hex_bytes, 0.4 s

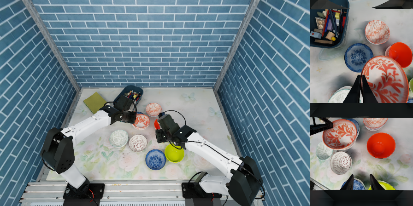R 31 733 379, -34 82 46, 92 19 34, 39. L -133 745 497, 25 84 48, 95 -11 -30, 6. Camera 883, 0 77 64, 100 0 0

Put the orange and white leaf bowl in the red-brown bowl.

78F7C77BD80D80A7D09259F3852ABB7F67F5803FFF
